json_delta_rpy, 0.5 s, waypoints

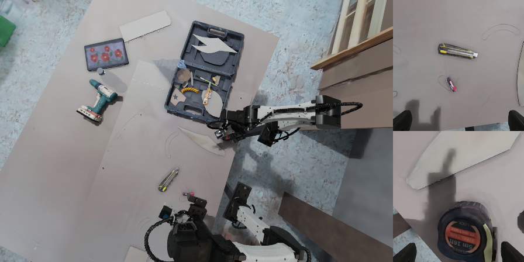R 204 -80 54, 1 41 -91, 77 -59 -26, 85. L 280 278 316, 47 0 -88, -1 -100 0, 94. Camera 337 56 938, 4 -8 -100, -90 -45 0

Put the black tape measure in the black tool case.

{"right": {"position": {"x": 3.9, "y": 3.2, "z": -13.9}, "rotation": {"roll": -1.1, "pitch": -0.6, "yaw": -0.2}}, "left": {"position": {"x": 0.0, "y": -0.2, "z": 0.2}}}
